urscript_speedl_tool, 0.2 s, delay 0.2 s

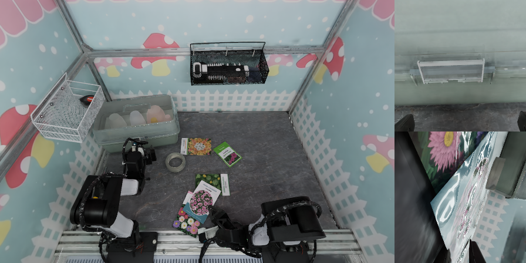R 66 860 244, -49 40 77, -37 -90 23, 18. L -279 778 510, -16 31 93, 99 2 17, 96. Camera 881, 0 78 63, 100 0 0

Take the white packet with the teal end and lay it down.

speedl(in_tool([0.001, 0.000, -0.001, -0.01, -0.01, -0.01]), a=5) # right
rq_move(208) # right
speedl(in_tool([0.000, 0.000, 0.000, 0.00, 0.00, 0.00]), a=5) # left
rq_move(0) # left
